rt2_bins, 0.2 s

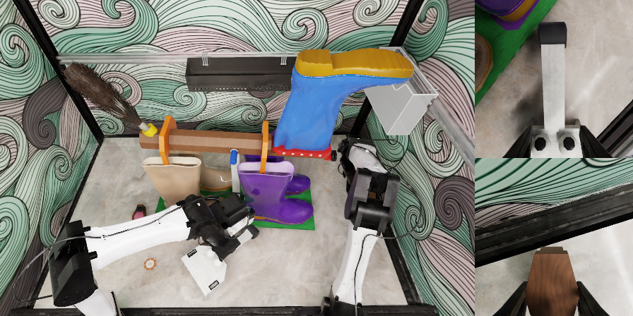R 394 -495 50, -17 -47 -87, -95 30 3, 49. L 188 -14 124, 16 -20 -97, -80 -60 -1, 48. Camera -127 -56 888, 64 1 -77, 0 -100 -1

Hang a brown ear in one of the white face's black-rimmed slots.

0 128 128 129 128 127 128 134 128 128 128 128 128 128 122
